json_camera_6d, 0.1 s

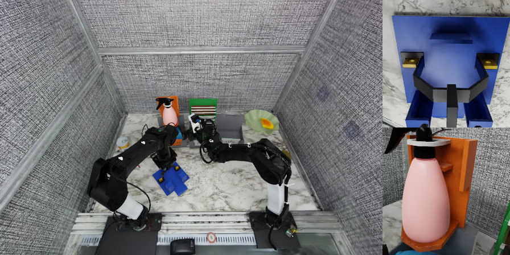R -22 -24 852, -62 -60 51, 78 -51 35, 92. L -119 195 803, 5 67 74, 77 -50 40, 36. Camera 856, -2 -66 -75
{"right": {"position": [-0.022, -0.024, 0.852], "rotation": [-0.050, -0.615, -0.787, 0.783, -0.513, 0.351], "gripper": 0.092}, "left": {"position": [-0.119, 0.195, 0.803], "rotation": [-0.639, -0.546, 0.542, 0.767, -0.500, 0.401], "gripper": 0.036}}

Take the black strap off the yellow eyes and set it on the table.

{"right": {"position": [-0.022, -0.024, 0.852], "rotation": [-0.050, -0.615, -0.787, 0.783, -0.513, 0.351], "gripper": 0.093}, "left": {"position": [-0.119, 0.207, 0.817], "rotation": [-0.639, -0.544, 0.544, 0.768, -0.496, 0.406], "gripper": 0.036}}
